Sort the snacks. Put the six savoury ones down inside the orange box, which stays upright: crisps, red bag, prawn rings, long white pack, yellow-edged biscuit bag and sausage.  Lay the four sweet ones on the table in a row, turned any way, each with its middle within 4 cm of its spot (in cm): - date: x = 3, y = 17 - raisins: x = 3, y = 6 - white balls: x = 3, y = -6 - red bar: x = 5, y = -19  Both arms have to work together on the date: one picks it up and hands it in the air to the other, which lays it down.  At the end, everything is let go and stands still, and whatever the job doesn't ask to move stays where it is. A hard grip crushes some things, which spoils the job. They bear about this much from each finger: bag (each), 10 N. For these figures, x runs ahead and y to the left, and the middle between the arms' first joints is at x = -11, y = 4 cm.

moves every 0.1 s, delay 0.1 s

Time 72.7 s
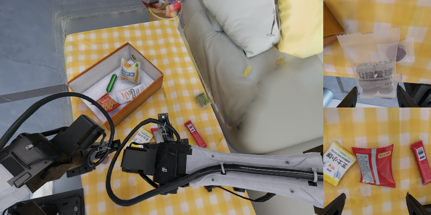C569 R516635264510594533599486510091 L452638257496599511527511405055

hold
hold
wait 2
R504509503499499500500
R508517506499498501500
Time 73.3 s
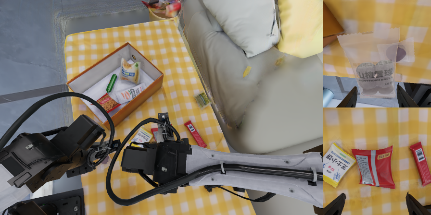C569 R516636265510594534599486509091 L452638257496599511527511405055

R507522508
R504520508499497501500
R499515506499497502500
R500514505
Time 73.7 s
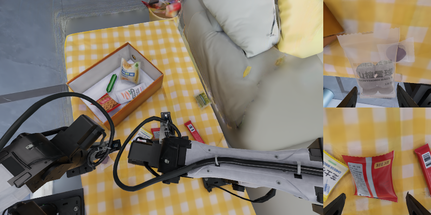C569 R518643268508594534599488508091 L452638257496599511527511405055

R497510502
R494507500499498500500
R492505498
R492504498
